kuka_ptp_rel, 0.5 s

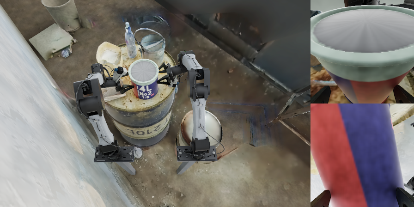R joints 5 142 117 -79 -73 90, 428 -17 987, -16 94 -29, -97 -9 24, 92. L joints 13 113 69 -30 71 74, 402 146 989, 29 -90 -31, -95 -30 -2, 92. Camera -195 -5 1842, 46 0 -89, -1 -100 -1

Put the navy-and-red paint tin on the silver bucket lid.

R: PTP_REL {A1 0.54, A2 -0.28, A3 -0.40, A4 0.51, A5 -0.42, A6 0.66}
L: PTP_REL {A1 1.95, A2 -0.54, A3 -0.41, A4 -0.62, A5 -2.14, A6 0.44}
